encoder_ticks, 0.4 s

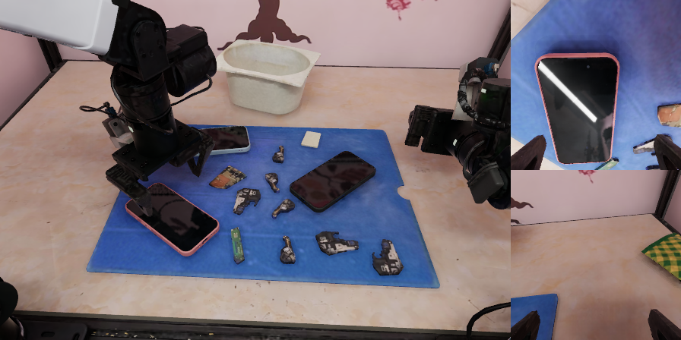R joints 2 92 16 58 7 6, 377 -308 86, 95 -8 -30, -10 -99 -6, 93. L joints -36 90 59 -55 0 -89, 222 139 59, 5 -3 -100, 79 -60 6, 93. Camera -154 -1 445, 74 3 -68, 4 -100 0
2076,3090,2232,2704,2126,2111,93,1640,3077,2716,1426,2053,1032,93

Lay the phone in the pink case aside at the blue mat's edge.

2076,3090,2232,2704,2126,2111,93,1635,3084,2710,1399,2054,1022,93
